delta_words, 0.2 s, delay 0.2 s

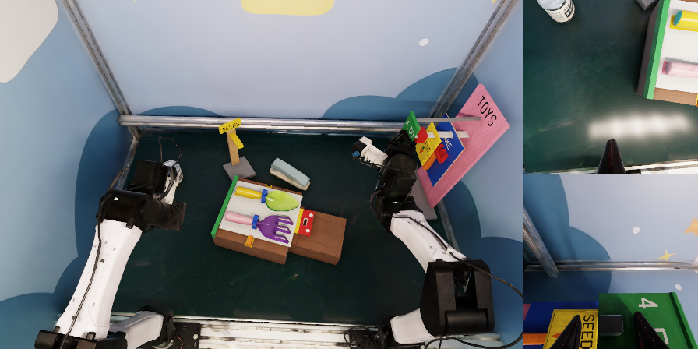R 378 667 564, 41 1 91, -1 -100 1, 45. L -241 728 362, 5 93 37, 99 1 -13, 0. Camera 963, -1 83 56, 100 1 0

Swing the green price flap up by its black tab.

R left 3 up 1 away 1 tipaway 1 ccw 1 tipleft 1 close 1
